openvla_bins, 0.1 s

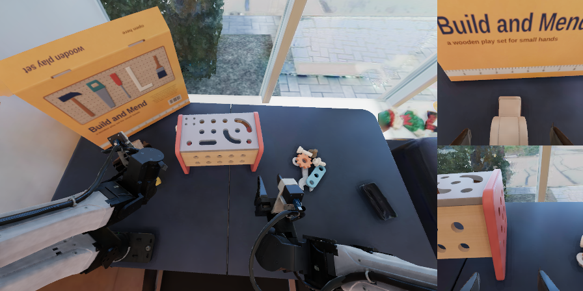R 142 96 451, -4 -81 58, 100 -1 5, 49. L -274 15 531, -48 -53 70, 85 -48 22, 67. Camera 559, -2 -44 -90

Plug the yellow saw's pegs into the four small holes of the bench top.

129 128 127 127 128 126 139 128 128 128 128 128 128 74
